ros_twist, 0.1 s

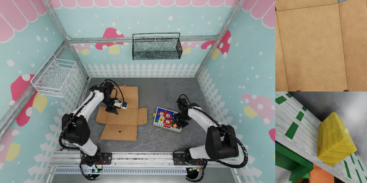R 216 -255 45, -6 12 -99, -89 -46 0, 30. L 291 178 136, -5 -36 -93, -98 18 -1, 45. Camera -89 23 881, 59 1 -80, 1 -100 -1

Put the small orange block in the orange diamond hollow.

right_twist: {linear: {x: 0.000, y: 0.000, z: 0.000}, angular: {x: 0.00, y: 0.00, z: 0.00}}
right_gripper: {position: 0.025}
left_twist: {linear: {x: 0.000, y: 0.000, z: 0.000}, angular: {x: 0.00, y: 0.00, z: 0.00}}
left_gripper: {position: 0.044}
